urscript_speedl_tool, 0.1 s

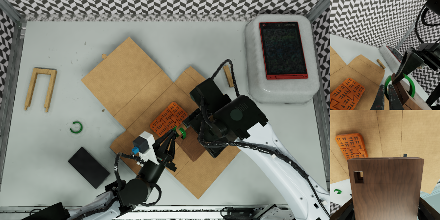R 103 690 96, -20 98 -6, 65 8 -75, 80. L 25 677 102, 49 -1 87, 74 -53 -42, 6. Camera 851, 1 97 25, 100 -1 0

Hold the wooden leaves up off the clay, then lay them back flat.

speedl(in_tool([-0.001, -0.004, 0.000, 0.00, 0.00, 0.00]), a=5) # right
rq_move(74) # right
speedl(in_tool([0.000, 0.000, 0.000, 0.02, 0.03, 0.03]), a=5) # left
rq_move(255) # left
